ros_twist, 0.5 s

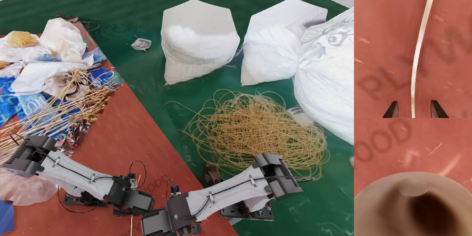R -95 -51 92, -1 -1 -100, 21 -98 1, 81. L -38 132 18, -1 0 -100, 11 -99 0, 38. Camera -185 -45 869, 57 3 -82, 6 -100 1

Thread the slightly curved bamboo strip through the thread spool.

right_twist: {linear: {x: 0.000, y: 0.000, z: 0.000}, angular: {x: 0.00, y: 0.00, z: 0.00}}
right_gripper: {position: 0.075}
left_twist: {linear: {x: 0.000, y: -0.001, z: -0.008}, angular: {x: 0.00, y: 0.00, z: 0.00}}
left_gripper: {position: 0.036}
